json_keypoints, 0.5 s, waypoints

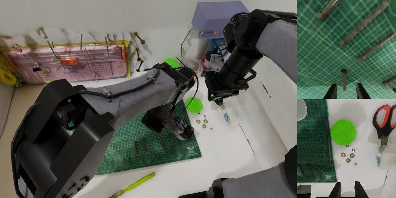R 280 -286 134, 1 0 -100, 0 -100 0, 21. L 256 -105 27, -1 3 -100, -75 66 2, 29. Camera 50 -14 558, 50 -14 -85, -16 -98 6
{"right": {"points": [279.5, -285.9, 254.5, 280.4, -265.3, 134.5, 280.2, -306.7, 134.5]}, "left": {"points": [256.8, -108.0, 146.9, 237.4, -88.4, 27.6, 274.3, -121.2, 26.4]}}

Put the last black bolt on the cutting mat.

{"right": {"points": [281.0, -286.0, 249.8, 280.5, -265.0, 129.8, 280.8, -306.7, 129.8]}, "left": {"points": [257.0, -109.6, 137.5, 239.1, -91.7, 17.7, 275.1, -123.8, 17.2]}}
